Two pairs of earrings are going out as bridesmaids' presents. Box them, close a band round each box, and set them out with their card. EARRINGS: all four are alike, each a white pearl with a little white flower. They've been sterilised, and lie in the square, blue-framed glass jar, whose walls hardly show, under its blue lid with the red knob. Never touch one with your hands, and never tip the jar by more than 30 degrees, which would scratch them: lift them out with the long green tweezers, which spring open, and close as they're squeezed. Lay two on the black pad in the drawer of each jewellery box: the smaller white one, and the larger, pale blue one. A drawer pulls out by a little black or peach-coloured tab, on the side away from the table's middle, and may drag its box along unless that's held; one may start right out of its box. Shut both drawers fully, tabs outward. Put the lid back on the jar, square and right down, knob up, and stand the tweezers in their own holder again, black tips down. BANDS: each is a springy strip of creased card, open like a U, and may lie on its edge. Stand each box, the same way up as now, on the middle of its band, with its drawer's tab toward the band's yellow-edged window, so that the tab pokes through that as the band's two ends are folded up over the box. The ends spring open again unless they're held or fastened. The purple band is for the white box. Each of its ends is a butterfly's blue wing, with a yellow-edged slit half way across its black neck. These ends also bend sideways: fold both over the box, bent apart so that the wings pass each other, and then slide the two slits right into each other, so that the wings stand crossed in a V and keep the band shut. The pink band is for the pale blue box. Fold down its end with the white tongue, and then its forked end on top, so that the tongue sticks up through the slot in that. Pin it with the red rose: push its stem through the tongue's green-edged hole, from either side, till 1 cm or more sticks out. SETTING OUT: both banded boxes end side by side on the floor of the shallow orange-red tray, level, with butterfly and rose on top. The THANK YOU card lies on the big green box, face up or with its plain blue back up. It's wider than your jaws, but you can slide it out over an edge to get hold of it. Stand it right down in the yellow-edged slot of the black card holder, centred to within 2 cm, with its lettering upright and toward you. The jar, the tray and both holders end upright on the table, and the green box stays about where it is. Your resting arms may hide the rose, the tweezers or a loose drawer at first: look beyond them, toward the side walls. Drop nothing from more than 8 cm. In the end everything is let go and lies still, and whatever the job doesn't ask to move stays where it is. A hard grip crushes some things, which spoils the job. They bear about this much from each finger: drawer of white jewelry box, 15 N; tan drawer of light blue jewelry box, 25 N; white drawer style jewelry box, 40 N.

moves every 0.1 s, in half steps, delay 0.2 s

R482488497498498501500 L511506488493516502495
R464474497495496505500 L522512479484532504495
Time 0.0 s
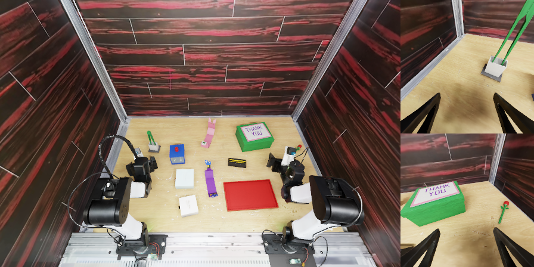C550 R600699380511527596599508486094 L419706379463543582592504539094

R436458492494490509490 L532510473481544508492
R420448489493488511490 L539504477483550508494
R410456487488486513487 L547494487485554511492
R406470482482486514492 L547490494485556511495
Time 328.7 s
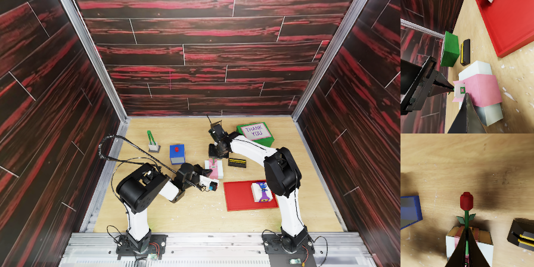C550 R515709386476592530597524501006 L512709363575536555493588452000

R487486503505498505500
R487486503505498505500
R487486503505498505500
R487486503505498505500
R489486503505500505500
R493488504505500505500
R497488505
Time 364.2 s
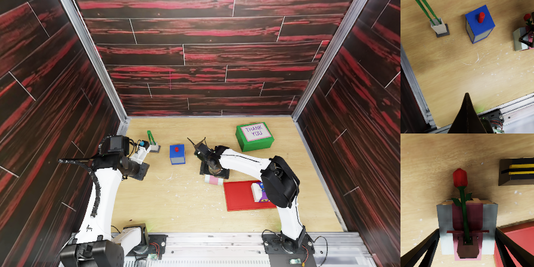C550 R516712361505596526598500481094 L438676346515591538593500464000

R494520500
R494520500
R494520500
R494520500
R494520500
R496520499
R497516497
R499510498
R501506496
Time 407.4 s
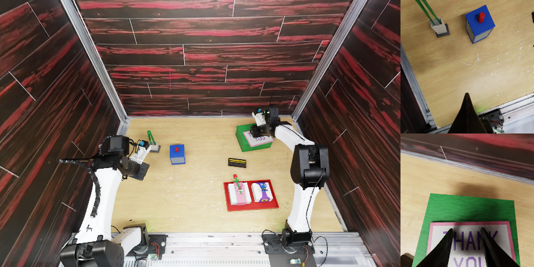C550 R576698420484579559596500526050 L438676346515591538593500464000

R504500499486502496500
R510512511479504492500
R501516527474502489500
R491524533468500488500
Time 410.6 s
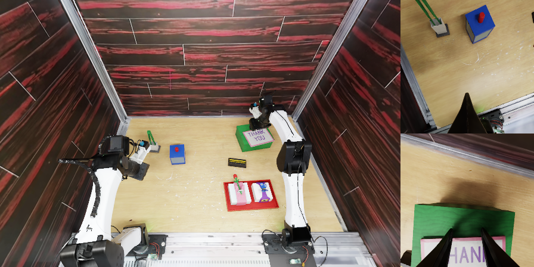C550 R577700427490591540597499526050 L438676346515591538593500464000

R492520481
R494520476491498502500
R497520472489498501500
R498522467487498501500
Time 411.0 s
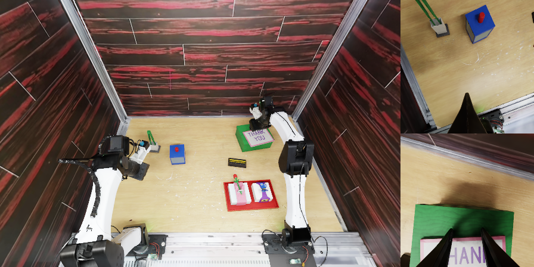C550 R577699427490590543597498526050 L438676346515591538593500464000

R500522461485498500500
R503522457484498500500
R505522458484498500500
R505522456482500499500
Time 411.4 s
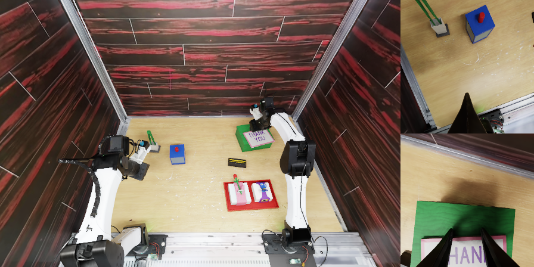C550 R577699425490590543596499526050 L438676346515591538593500464000

R508524454482500497500
R508522461484500498500
R507522465484500498500
R508522471486502498500
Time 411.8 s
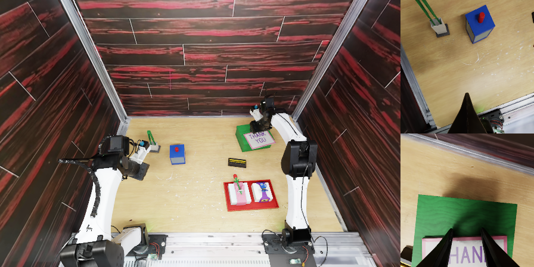C550 R577700422489591541596499527050 L438676346515591538593500464000

R507522473486502498500
R507522473486502498500
R507522475486502498500
R507522475486502498500
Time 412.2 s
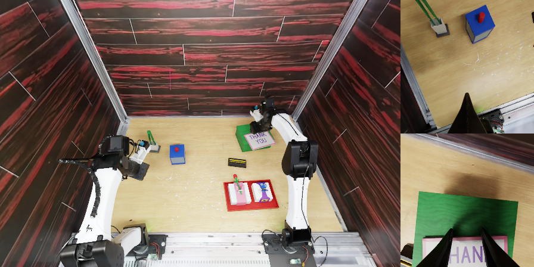C550 R577700421489591541596499527050 L438676346515591538593500464000

R507522475486502498500
R507522475486502498500
R507522475486502498500
R507522475486502498500
R507522475486502498500
R506520477488502499500
R503520480488500499500
R502520484490500499500
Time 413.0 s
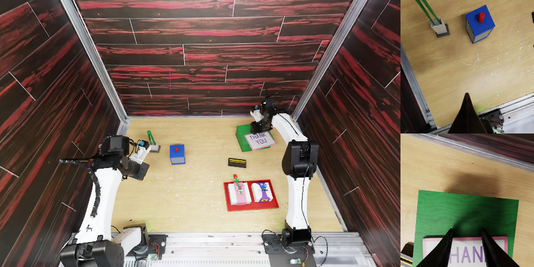C550 R577700420489591539596500527050 L438676346515591538593500464000

R502520486492500498500
R502518486492500498500
R502520486492500498500
R501520488492500498500
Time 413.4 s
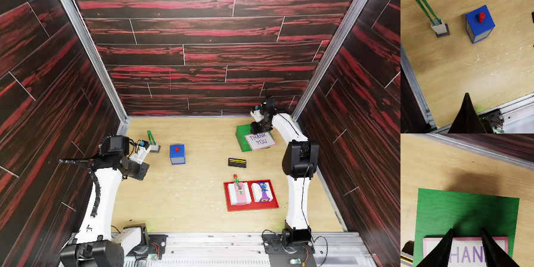C550 R577700420489591539596500527050 L438676346515591538593500464000

R501520488492500500500
R503520490492500498500
R503520490492500498500
R503520490492500500500
R501520490492500498500
R501520490492500498500
R501522490488500499500
R500524492484500500500
R499504496488500499500
R499484510
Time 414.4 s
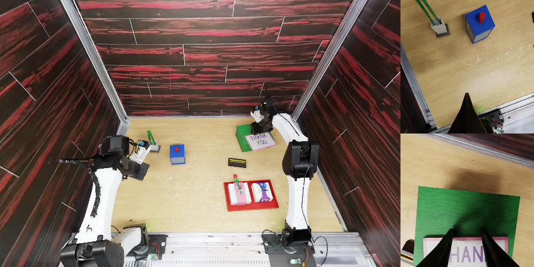C550 R577700418490593534596501527050 L438676346515591538593500464000

R498462514502498501500
R499438527510498501500
R501414544529488499500
R501398558549480496500
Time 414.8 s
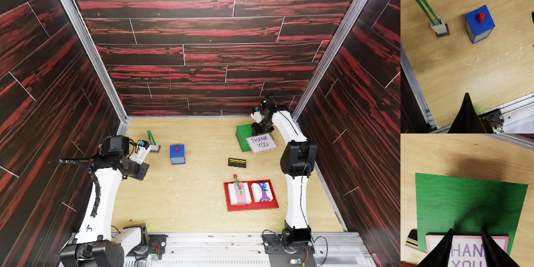C550 R578697414491596526596502528050 L438676346515591538593500464000

R505418561558472492500
R506416564567464489500
R506406578578460487500
R507402591584458487500
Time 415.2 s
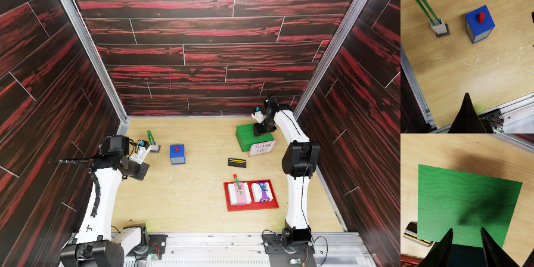C550 R581697411491595529592497539050 L438676346515591538593500464000

R506404595587456485500
R503406592587456485500
R502402587587454483500
R499396584587454483500
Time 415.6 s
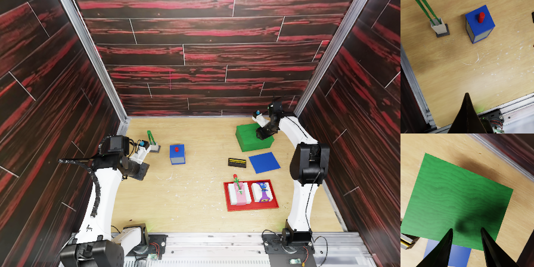C550 R584698412489589544583483554050 L438676346515591538593500464000

R501394577586456481500
R501396568586456479500
R502400554585458475500
R503402542582460472500
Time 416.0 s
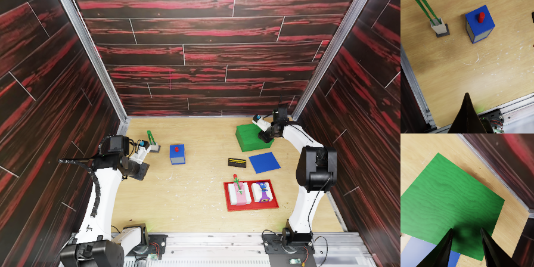C550 R585697413484579560569466563050 L438676346515591538593500464000

R506406526579464467500
R505408514577466466500
R503412497576468464500
R499414487572470461500
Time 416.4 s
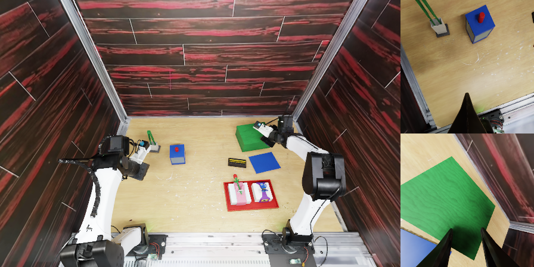C550 R586696410482567572555446564050 L438676346515591538593500464000

R497418481570470460500
R496410482574470462500
R496386491582468462500
R496370493589468461500
